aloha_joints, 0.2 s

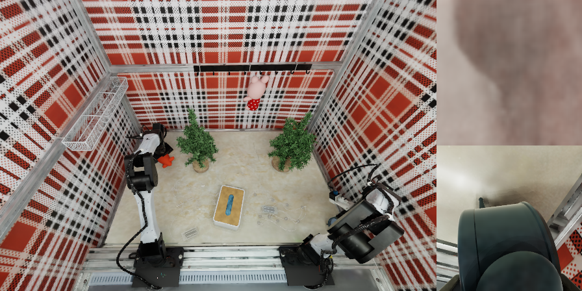R joints -56 81 54 -64 6 -80, 108 -498 86, -9 -5 -99, 40 -92 1, 67. L joints 6 134 113 -55 -8 -39, 504 383 45, 21 16 -96, 72 -69 5, 74. Camera -121 55 879, 65 0 -76, -1 -100 0
[0.111, 2.347, 1.973, -0.968, -0.136, -0.679, 0.85, -0.982, 1.411, 0.945, -1.121, 0.107, -1.389, 0.77]

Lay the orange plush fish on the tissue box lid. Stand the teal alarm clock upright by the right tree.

[0.111, 2.343, 1.949, -0.949, -0.136, -0.679, 0.75, -0.985, 1.420, 0.926, -1.108, 0.122, -1.391, 0.67]
